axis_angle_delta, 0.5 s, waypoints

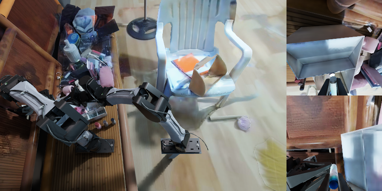R 188 360 184, -5 96 -29, 1 -29 -96, 13. L 160 409 185, 25 -4 -97, 89 40 21, 12. Camera -170 -28 856, 50 0 -87, 0 -100 0

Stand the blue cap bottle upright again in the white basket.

right position: 0.0 0.0 0.1; rotation: 0.95 0.30 0.00 0.5; gripper: 0.9
left position: 0.0 0.0 0.0; gripper: 3.2
